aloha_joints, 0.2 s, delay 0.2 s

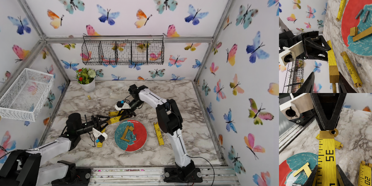R joints 32 130 108 -66 -60 -84, 297 54 136, -46 75 -48, 87 49 -7, 30. L joints -13 69 17 33 46 100, 266 119 156, 47 -85 -24, -16 18 -97, 43. Camera -121 -63 884, 63 -1 -77, -1 -100 0
[-0.235, 1.210, 0.295, 0.583, 0.804, 1.754, 0.46, 0.565, 2.277, 1.884, -1.150, -1.053, -1.458, 0.32]

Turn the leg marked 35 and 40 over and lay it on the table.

[-0.056, 1.000, 0.293, 0.249, 0.957, 1.851, 0.46, 0.561, 2.263, 1.880, -1.137, -1.057, -1.456, 0.25]
